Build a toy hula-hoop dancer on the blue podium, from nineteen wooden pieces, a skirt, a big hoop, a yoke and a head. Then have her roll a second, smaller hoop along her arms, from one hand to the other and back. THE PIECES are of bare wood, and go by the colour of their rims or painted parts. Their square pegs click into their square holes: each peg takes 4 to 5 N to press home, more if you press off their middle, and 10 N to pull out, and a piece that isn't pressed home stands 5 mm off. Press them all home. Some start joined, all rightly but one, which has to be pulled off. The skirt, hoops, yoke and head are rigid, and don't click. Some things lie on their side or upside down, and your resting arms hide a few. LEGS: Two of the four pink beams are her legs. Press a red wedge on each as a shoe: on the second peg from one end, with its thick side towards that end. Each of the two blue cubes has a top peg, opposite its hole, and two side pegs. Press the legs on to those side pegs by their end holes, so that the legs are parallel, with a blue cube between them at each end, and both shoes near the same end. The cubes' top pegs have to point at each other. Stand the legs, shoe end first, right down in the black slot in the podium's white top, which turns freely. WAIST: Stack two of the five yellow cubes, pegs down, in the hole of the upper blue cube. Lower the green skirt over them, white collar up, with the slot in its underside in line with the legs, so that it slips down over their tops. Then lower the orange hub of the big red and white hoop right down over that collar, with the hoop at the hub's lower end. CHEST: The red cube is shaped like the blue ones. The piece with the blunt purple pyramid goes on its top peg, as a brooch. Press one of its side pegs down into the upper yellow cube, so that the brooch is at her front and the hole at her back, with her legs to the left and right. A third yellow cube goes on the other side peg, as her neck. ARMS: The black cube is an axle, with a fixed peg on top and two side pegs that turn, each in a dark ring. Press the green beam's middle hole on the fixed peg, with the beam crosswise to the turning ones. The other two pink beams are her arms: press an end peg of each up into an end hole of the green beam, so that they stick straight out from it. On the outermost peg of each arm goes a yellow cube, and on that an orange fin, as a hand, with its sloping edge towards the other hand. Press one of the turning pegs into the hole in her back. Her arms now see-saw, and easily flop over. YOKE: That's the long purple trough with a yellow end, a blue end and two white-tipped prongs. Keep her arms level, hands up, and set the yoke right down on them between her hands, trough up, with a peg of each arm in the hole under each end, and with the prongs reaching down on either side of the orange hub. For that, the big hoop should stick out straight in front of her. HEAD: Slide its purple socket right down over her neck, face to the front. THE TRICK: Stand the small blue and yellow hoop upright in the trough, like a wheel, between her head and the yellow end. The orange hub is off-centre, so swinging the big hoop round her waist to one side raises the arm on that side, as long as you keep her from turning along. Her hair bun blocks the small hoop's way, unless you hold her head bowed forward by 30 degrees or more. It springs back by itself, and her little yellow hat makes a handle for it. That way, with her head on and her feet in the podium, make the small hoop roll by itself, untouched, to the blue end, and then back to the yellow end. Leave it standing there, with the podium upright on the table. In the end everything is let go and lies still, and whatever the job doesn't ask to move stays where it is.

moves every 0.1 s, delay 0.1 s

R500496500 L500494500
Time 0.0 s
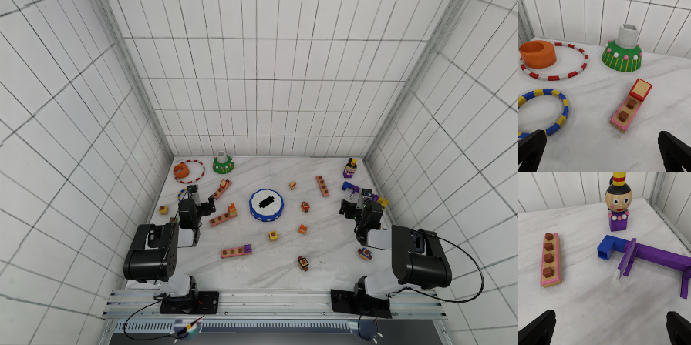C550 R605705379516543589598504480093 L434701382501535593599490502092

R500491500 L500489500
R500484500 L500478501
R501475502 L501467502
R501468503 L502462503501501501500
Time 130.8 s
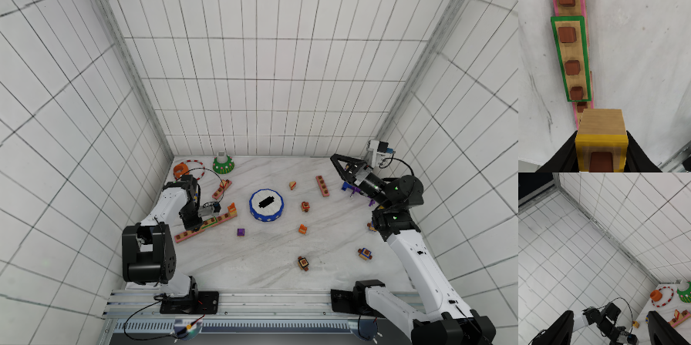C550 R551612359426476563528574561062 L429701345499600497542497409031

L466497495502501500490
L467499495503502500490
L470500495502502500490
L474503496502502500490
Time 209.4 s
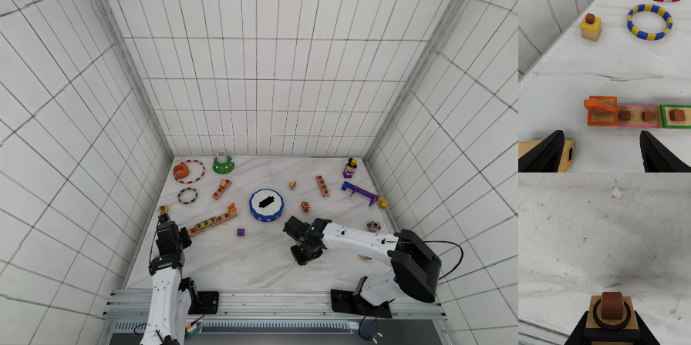C550 R540713321499600503592500540030 L414703338467569564589500546062

R517492527497495497490
R518499534497494497490
R518505535497492496490
R514506528497491497490
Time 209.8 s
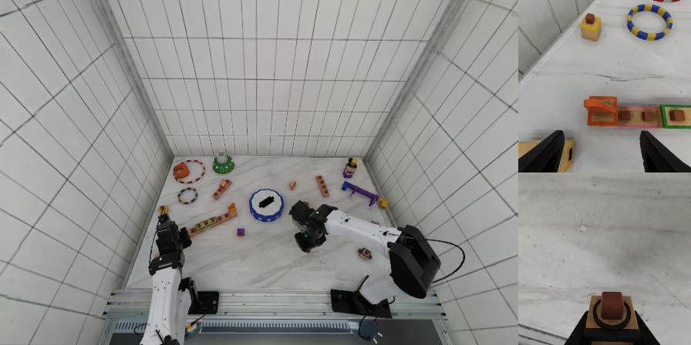C550 R544710332499600503592499539030 L414703338467569564589500546062

R514508529498491498490
R513508528498491498490
R510508523498492498490
R507511519499493499490
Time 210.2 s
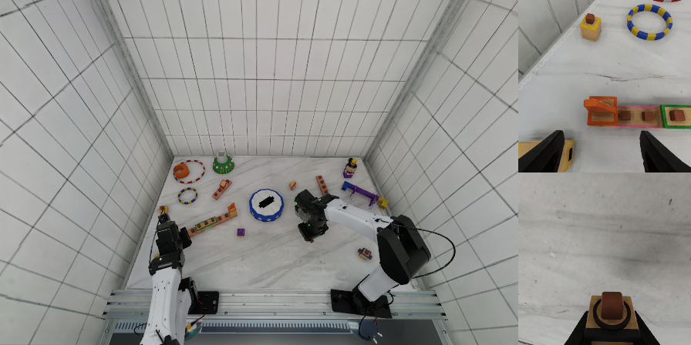C550 R549711342501600502590498543030 L414703338467569564589500546062

R505513515499494499490
R504512511499495499490
R501514508499496499490
R500514504500497500490
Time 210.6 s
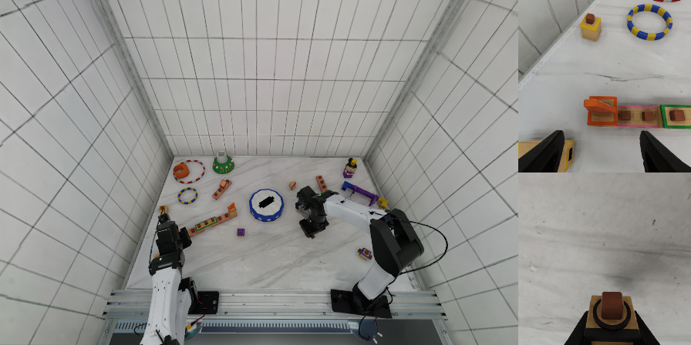C550 R551714347501600501589498546030 L414703338467569564589500546062

R500515503
R501516500
R502518497497498498490
R503519495497498498490
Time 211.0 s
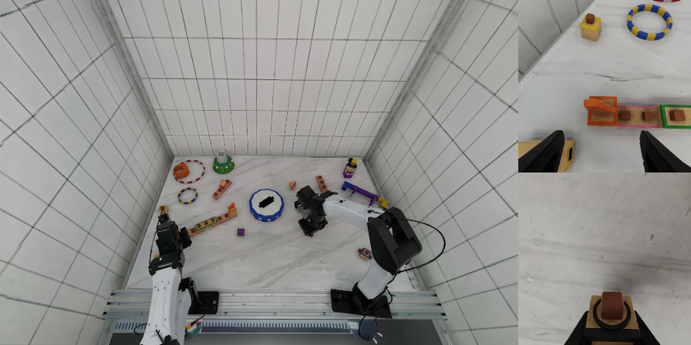C550 R550716349500600504588498547031 L414703338467569564589500546062

R503517495497498498490
R503515494497498498490
R503514495497499498490
R503513494497499498490
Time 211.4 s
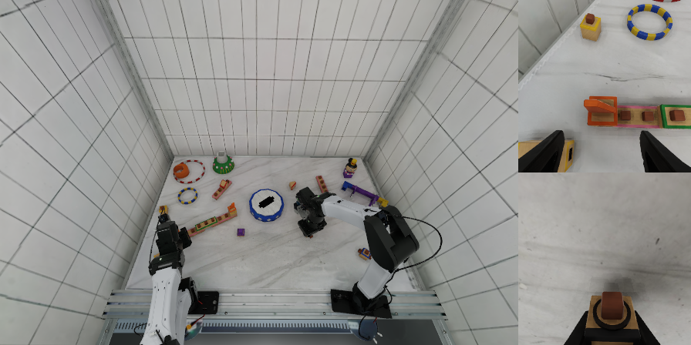C550 R550718349500600503588498547031 L414703338467569564589500546062

R504512494497499498490
R504510493497499498490
R504510494497499498490
R504510493497499498490
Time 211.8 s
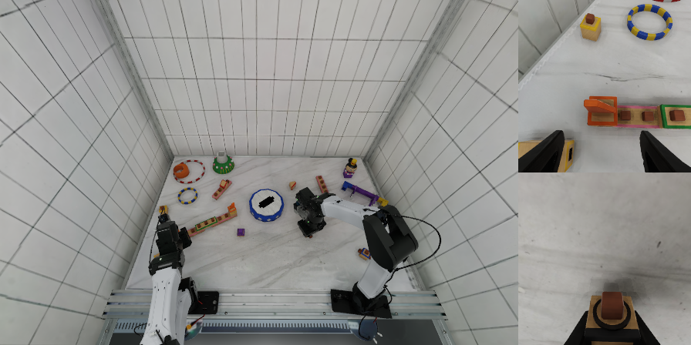C550 R550719350500600504588498547031 L414703338467569564589500546062

R504510493497499498490
R504510493497499498490
R504509493497499498490
R504509493497499498490
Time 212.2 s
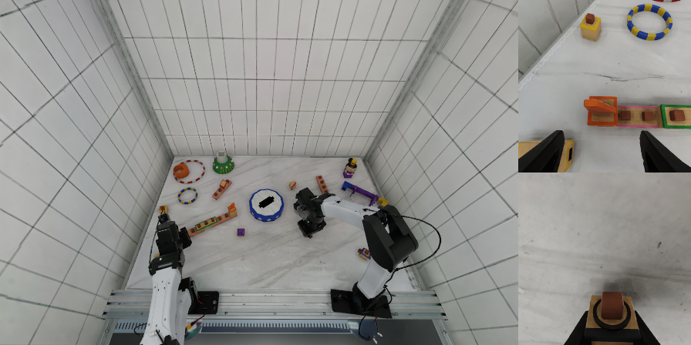C550 R550719350500600504588498547031 L414703338467569564589500546062

R504509493497499498490
R504509493497499498490
R504509493497499498490
R503507494497499498490
R502505496
R501502498
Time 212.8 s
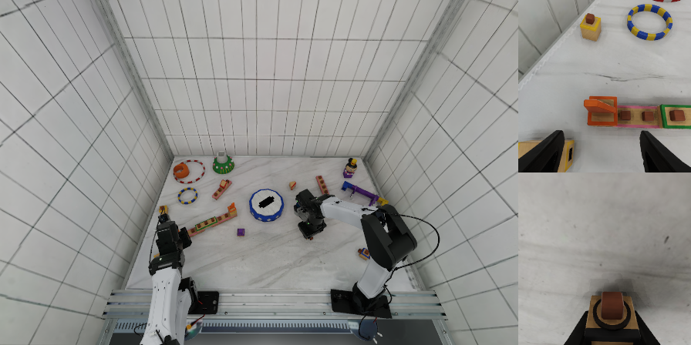C550 R551721348501600502588498548031 L414703338467569564589500546062

hold
hold
R501501499499499500525 L501495500498503501493
R500501498499499500525 L502491501495506502493
R500495499499500500523 L504485503492511503500
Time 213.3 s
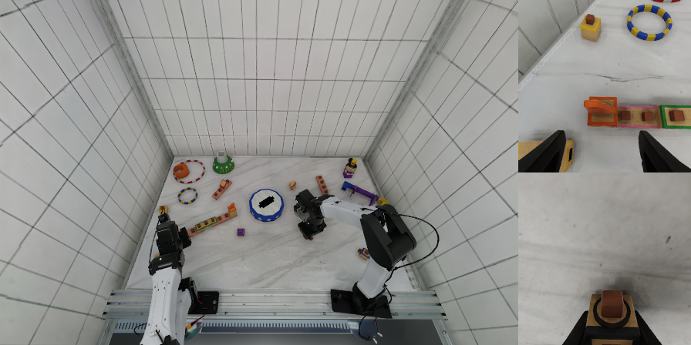C550 R551721348501600501588498548043 L413702338467569564589500546058

R500490499 L507486503488516503500
R500481499 L509491501484520503500
R499473500 L511495499482523503500
R498467502 L513498499481525502500
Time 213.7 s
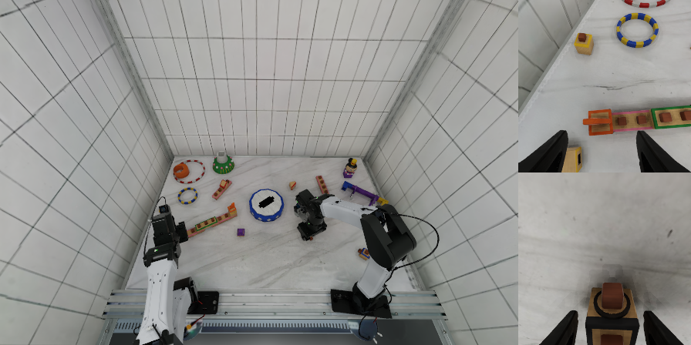C550 R551720348502600500588498548055 L414695341471572563594508534056

R498464501 L514500498481526502500
R499468499 L514502498482527501500
R500473498 L515503498483528500500
R500481497 L515503498485528499500
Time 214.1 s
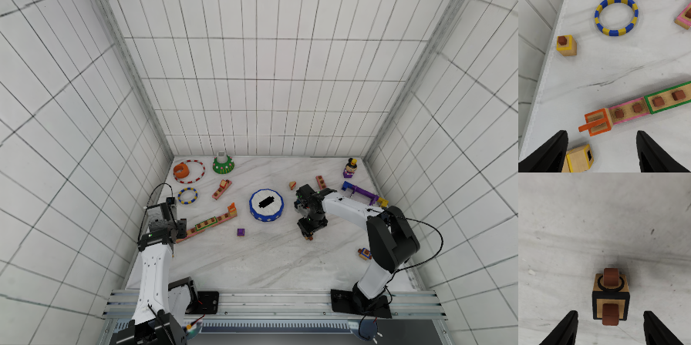C550 R551714349502600500588498548055 L415692343481581556598515511056

R500485498 L516502499486529499500
R499486500 L517504498486529498500
R498487501 L517505498487530497500
R498487502503500502500 L517507498488530496500
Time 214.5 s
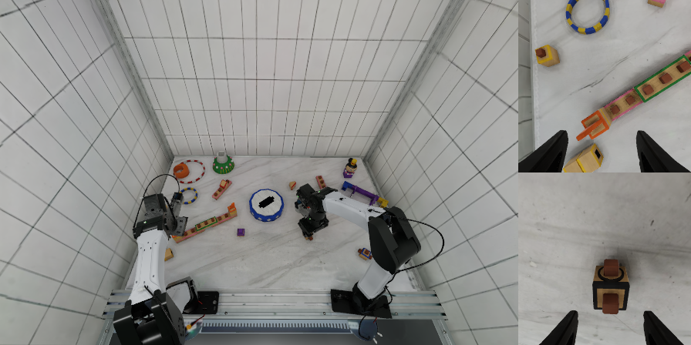C550 R551713347503600498588498548055 L417691345493587549597517484056

R497487503503500502500 L517508498489530495500
R497487503503500502500 L518509498491531494500
R497487503503500502500 L518509499492531493500
R497487503503500502500 L518510499493531491500
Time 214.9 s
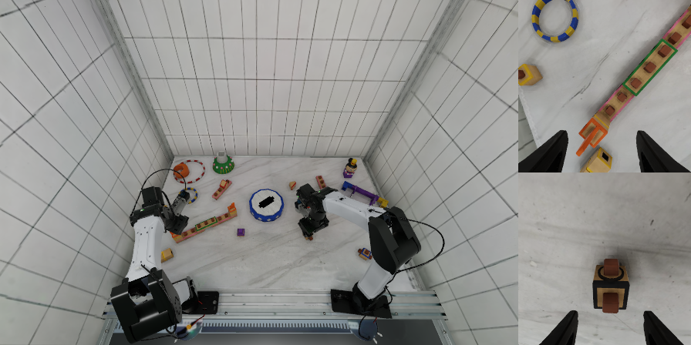C550 R551712347503600498588498548055 L419692346505591541590514458056

R497487503503500502500 L519511499494530490500
R497487503503500502500 L519513499496530489500
R497487503503500502500 L520514499497530489500
R498489502503500502500 L520517500499530488500
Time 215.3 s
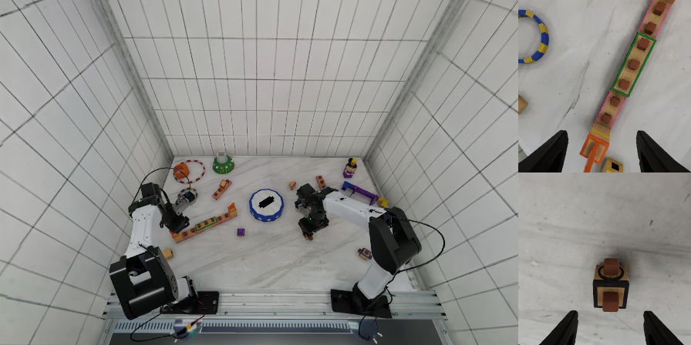C550 R551712347503600499588498548055 L420695348517592534578509437056

R499493501 L520519501500529487500
R500498499 L520521501501525487500
L520520501502521488500
L519517501503517489500
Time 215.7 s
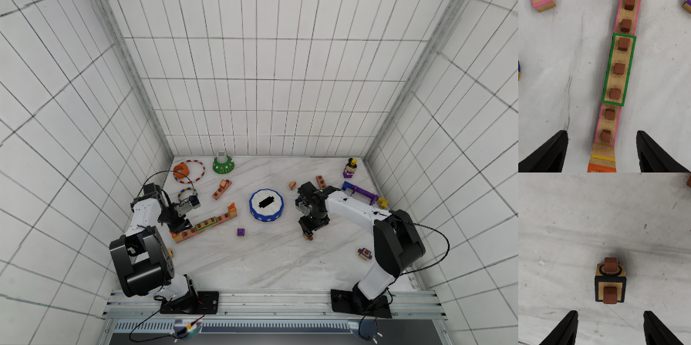C550 R551709348501600502588498548055 L422702351533591526557503418056

L517511498502511490500
L517511496500508491500
L517512493498506491500
L518515491497505491500
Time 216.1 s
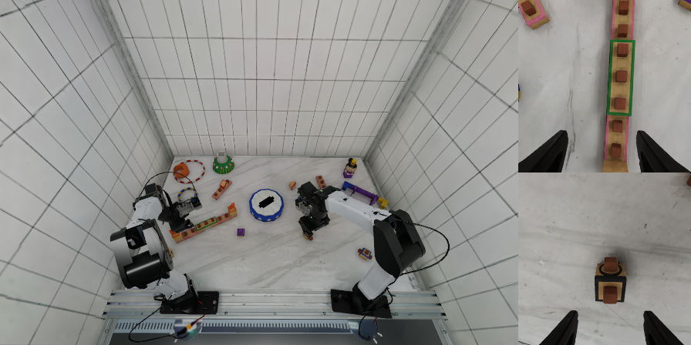C550 R551709348501600502588498548055 L423704354537589527548507413056

L518517490496504491500
L518516490496503491500
L519514491496503491500
L519514490495503492500
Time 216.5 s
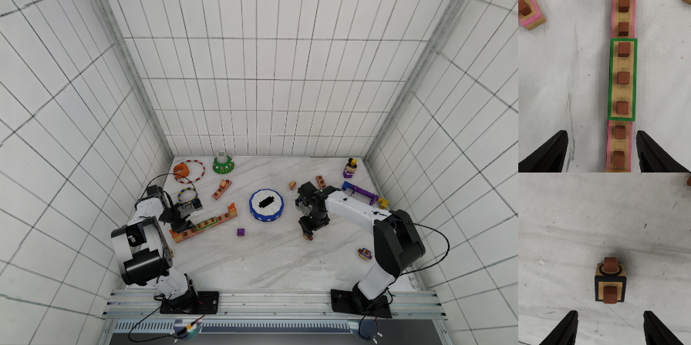C550 R551709348501600502588498548055 L423707354538588527547507412056

L518511489495502492500
L517510488495502492500
L515508487494501492500
L515507487494501491500
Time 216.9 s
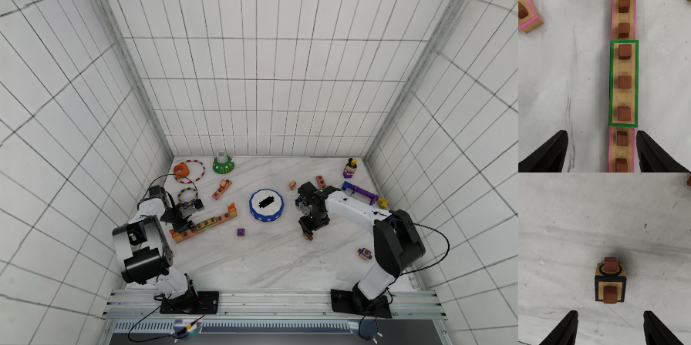C550 R551709348501600502588498548055 L424709355538588528546508411056

L516507486494501491500
L516507486494501491500
L515507486494501491500
L515507486494501492500
L516507486494501492500
L515507486494501492500
L515507486494501492500
L515507486494501491500
L515507486494501491500
R500500500 L500500500500500500500
hold
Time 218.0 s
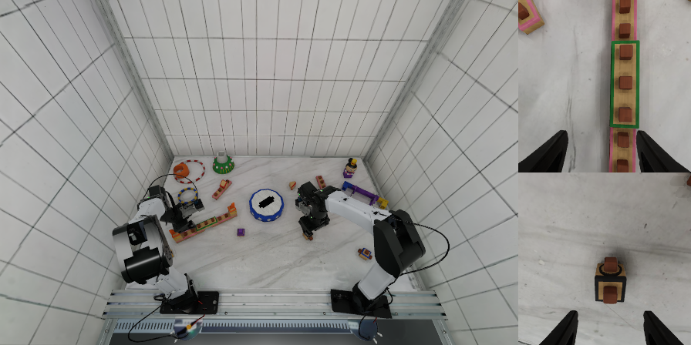C550 R551709348501600502588498548055 L424709355538588528546509411056

hold
L504500496
L505500494497500497500
L504500495498500498500
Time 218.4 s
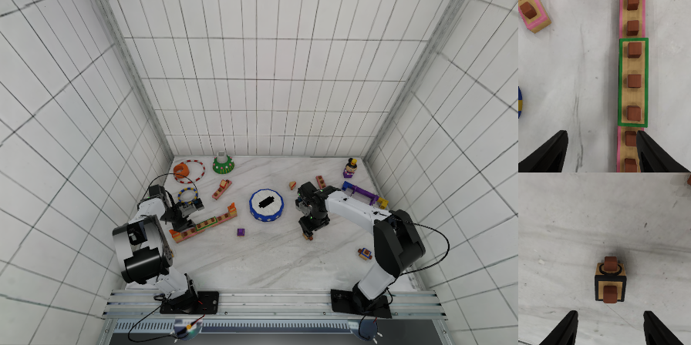C550 R551709348501600501588498548055 L423709357536588530546512412056

L501500498499500499500
L500500500500500500500
hold
L502500498
L503500497
L504500496
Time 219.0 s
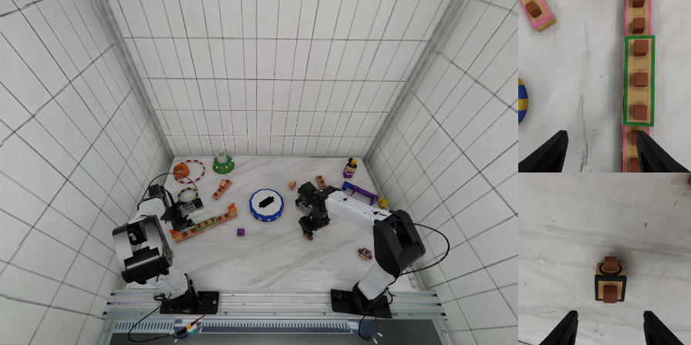C550 R551709348501600501588498548055 L422709358534588532546514412056

L504500496
L504500496
L504500496498500498500
L504500496498500498500
L504500496
L504500496
L504500496
L504500496
L503500497
L503499498
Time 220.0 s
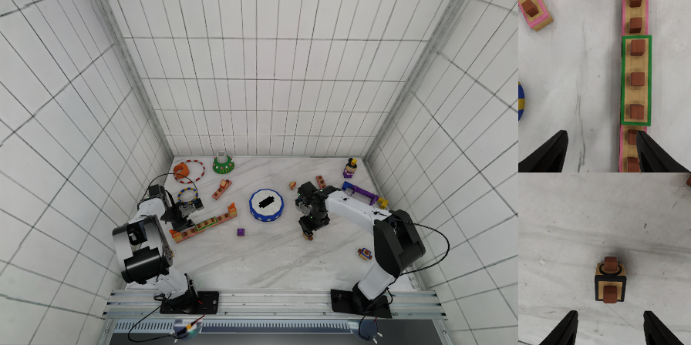C550 R551709348501600502588498548055 L422709357535589531546513412056

L502499499
L502499499
L502499500
L502499500
L502499500
L502499500
L502499500
L502499500
L502499500
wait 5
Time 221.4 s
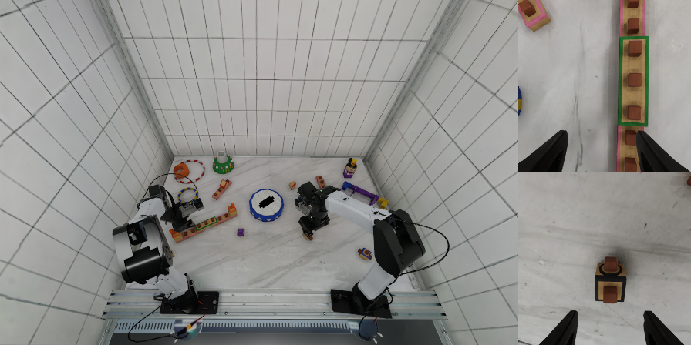C550 R551709348501600501588498548055 L423709357535589530546512412056

hold
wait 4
L503502496498500498500
L506503493497501496500
L506503493497500496500
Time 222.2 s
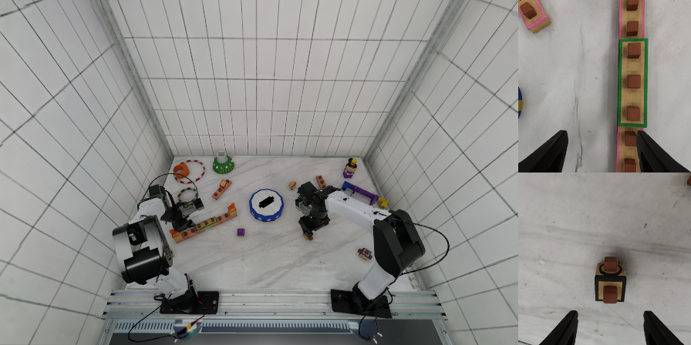C550 R551709348501600501588498548055 L423709356536588530546511412056

L507504492496501496500
L507505491496501496500
L507506490495500495500
L508507489495500495500
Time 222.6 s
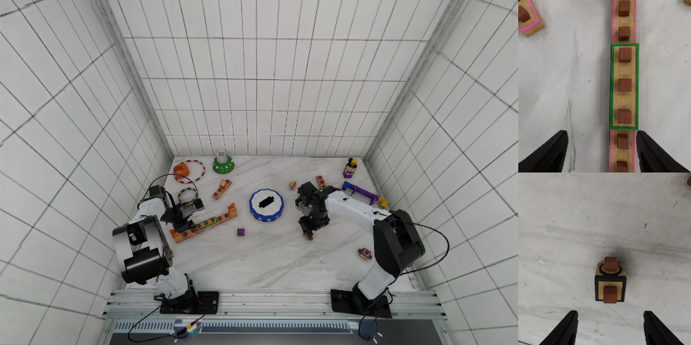C550 R551709348501600501588498548055 L425709355539588528546508411056

L508508488495501495500
R500501500 L508509487494501495500
L507509488494501495500
L506510489495500496500
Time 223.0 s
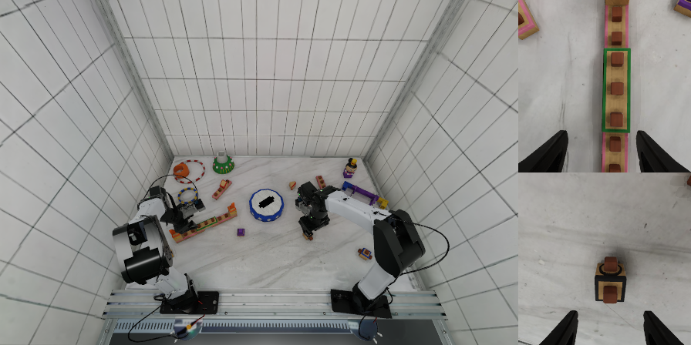C550 R551709348501600501588498548055 L426708354542587527546505411056

L504510491496500497500
L503510492496500498500
L502509493497500498500
L502508494497500499500
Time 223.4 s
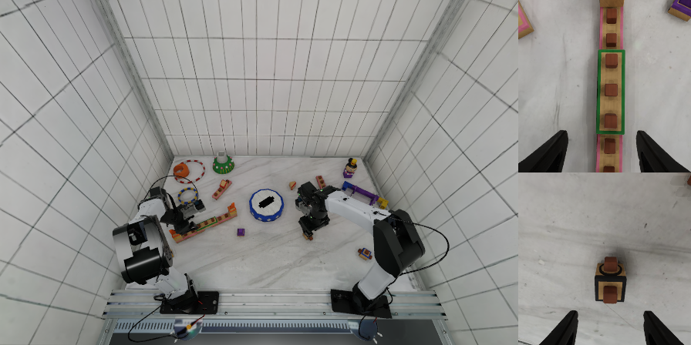C550 R551709348501600501588498548055 L427709353544586526546503411056

L502508494497500499500
L501508494497500499500
L501508494497500499500
L502508494497500499500
L502508494497500499500
L501508494497500499500
L501508494497500499500
L501508494497500499500
L506517492495501498500
L510525491493501498500
L513530494494501498500
L512529499496500499500
L507523502
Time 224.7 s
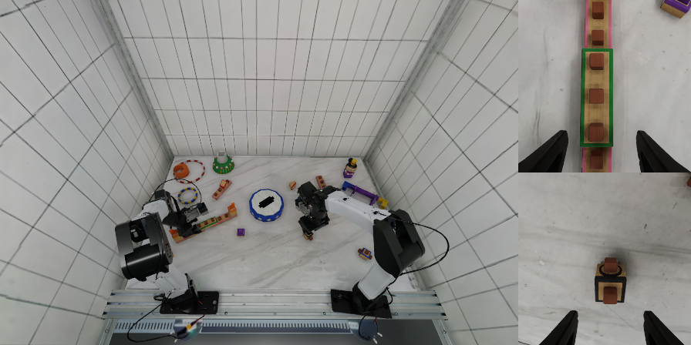C550 R551709348501600502588498548055 L430714351546586521544498410056

L504519504
L502516504
L502516502
L503516501
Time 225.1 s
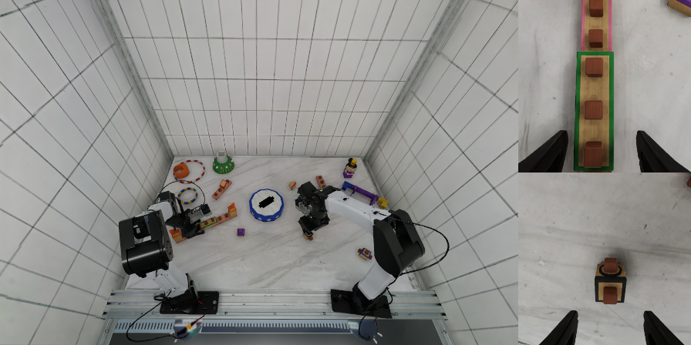C550 R551709348501600502588498548055 L432717352546586521545498411056

L502514499
L501511499
L499506501500500501500
L498502504501500502500
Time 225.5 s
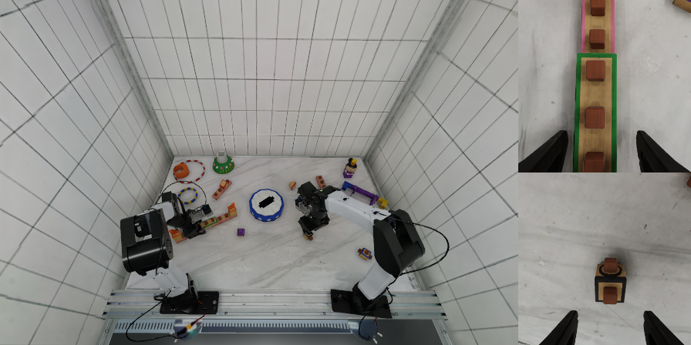C550 R551709348501600502588498548055 L433719353546586522545499411056

L498502503
L498502503
L497502502
L497502502
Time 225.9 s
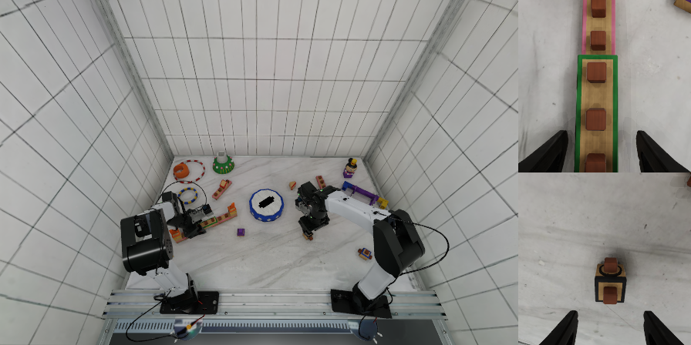C550 R551709348501600502588498548055 L433719353546586522545499411056

L497502502
L497502502
L497502502
L497502502
L497502502
L498502501
L498502501
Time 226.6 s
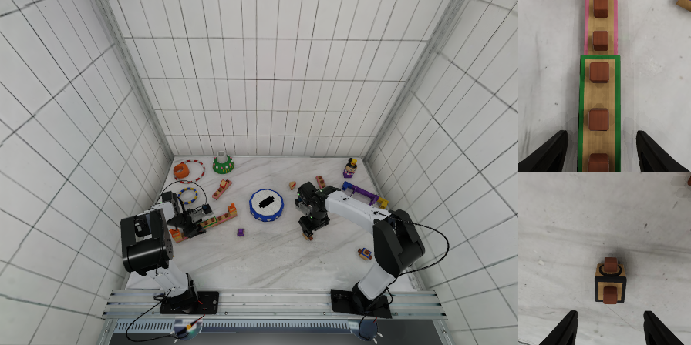C550 R551709348501600502588498548055 L433719354545586523545500411056

L498502500
L498501500
L498502500
L499502500
L499502500
L499502500
L499502500
L499502500
hold
L498501500499500500460
L497501500499500500460
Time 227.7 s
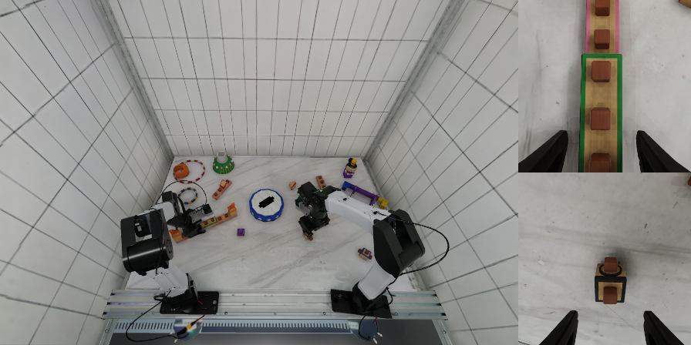C550 R551709348501600501588498548055 L433719354544587523545501411047

L498501500499500500463
L498501499499500500470
L498501499499500500470
L498501499499500500470
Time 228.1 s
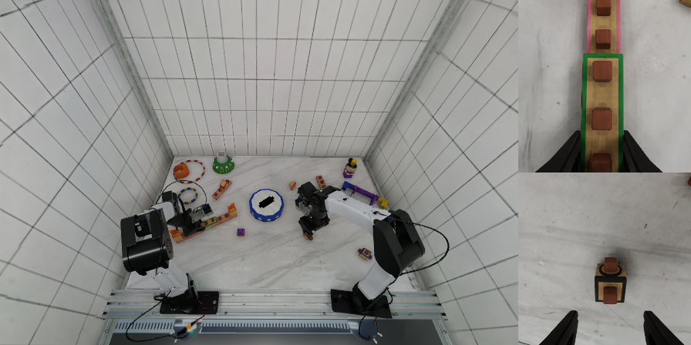C550 R551709348501600501588498548055 L433719354544587523545501411031

L498501499
L499501499
L498501499
L498501499
L498501499
L499501499
L499501499
hold
L498501499
R506495497500503500500 L499494499
R512490494501505500500 L499486500
R520482488503508501500 L502475500
R527472484505511502500 L504464501
R532465481506514503500 L511453500501501500490
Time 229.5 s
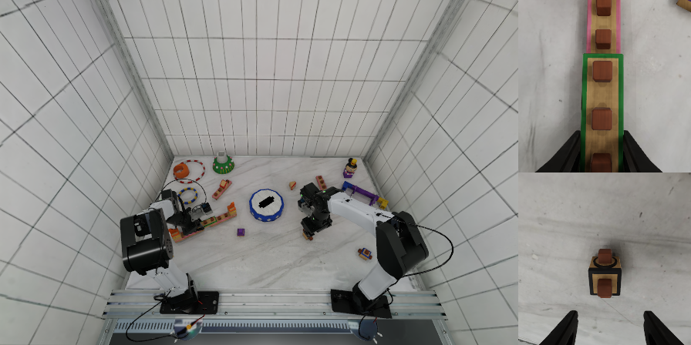C550 R554708346501600502589498545055 L432716354544587521545499411031

R534464478506515502500 L519447499500501500490
R534469476504515501500 L528451496498501501490
R533473474503514501500 L533458493496500501490
R528478478502512500500 L530468491495499501490
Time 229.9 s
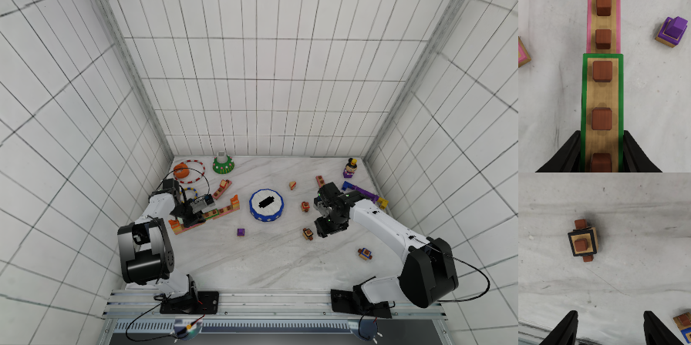C550 R564698340498600509595499532055 L438702356542588521542502409031

R528478476503513500500 L530472492495497501490
R529477475503513500500 L532472494496497502490
R528479476503512500500 L530474497498497502490
R529478475503513499500 L532474498500497502490
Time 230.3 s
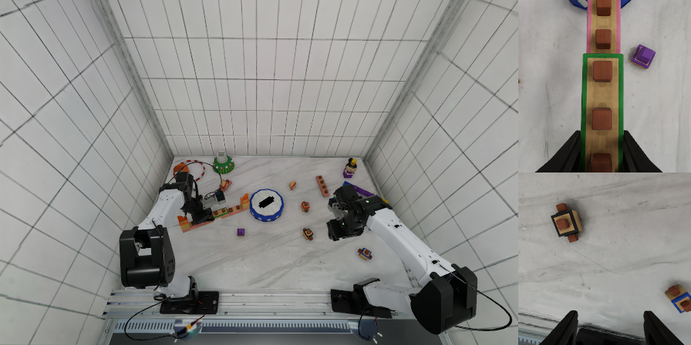C550 R571692335498599513598499521055 L447696354541590515540497409031

R529479473503513499500 L532475498500496502490
R527481475503511499500 L529477498501496502490
R526480474503511499500 L532477499502496502490
R525480474503511499500 L534477500502495502490
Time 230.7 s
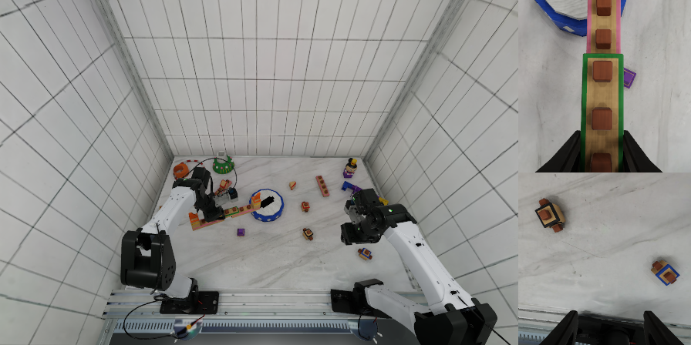C550 R581685327499598518600500506055 L460691352538592512539496408031

R521482478503508499500 L531479501503496501490
R517482481504506499500 L533480502503495501490
R514482484504504499500 L534483502503495501490
R511484487504504499500 L532485503503495501490
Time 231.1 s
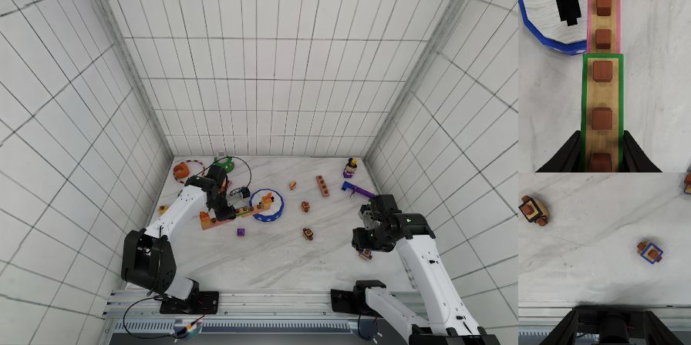C550 R588681320502598520600499494055 L471686351535593512539497408031

R508486490504502499500 L536488502503495500490
R505488493504501499500 L537491503502494501490
R504489495504500499500 L537491504503495500490
R503490497504500500500 L541491505504495499490
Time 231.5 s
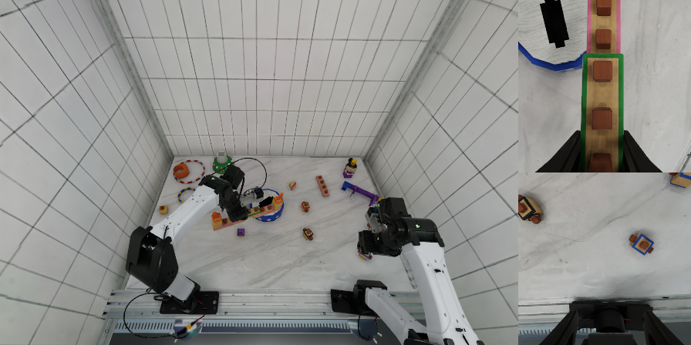C550 R590679317503598520599499490055 L483684348533594512539498408031

R502491499504500500500 L541491505505495499490
R501491500503499500500 L543491506506495498490
R500491501503499499500 L546492506506495497490
R500491501504499499500 L546494506507494496490
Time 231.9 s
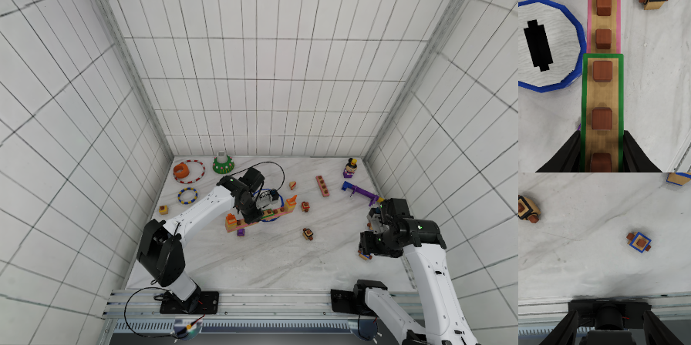C550 R591679316504598520599498489055 L496684346531594512540499408031

R500491501504499499500 L547494506507494496490
R500492501504499500500 L548496505507494495490
R500492501504499500500 L549496505507494494490
R500492501504499500500 L548497505507494493490
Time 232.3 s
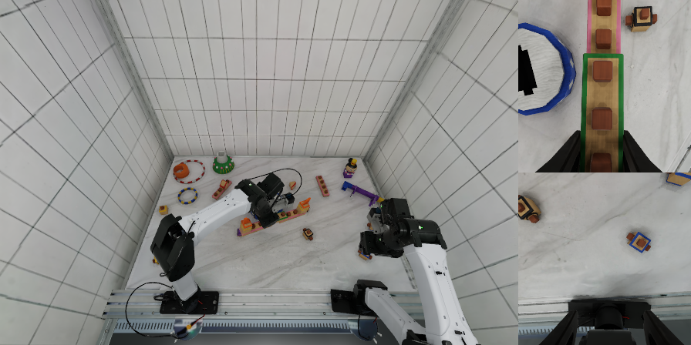C550 R591678316504598521599498489055 L509686344531594514541500409031

R500492501504499500500 L549498505507495492490
R500492501504499499500 L550499504507495492490
R500492501504499499500 L550500504507495491490
R500492501504500499500 L550502503507495491490
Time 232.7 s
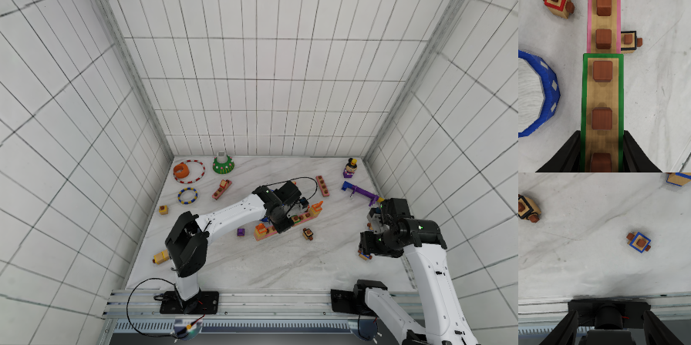C550 R591678316504598521599498490055 L522689341532593516542501409031

R500493501503500500500 L550504503506495490490
R500493501504500500500 L549504504506495490490
R500492501504500500500 L546506504506495489490
R500492501504500500500 L542505504506496489490
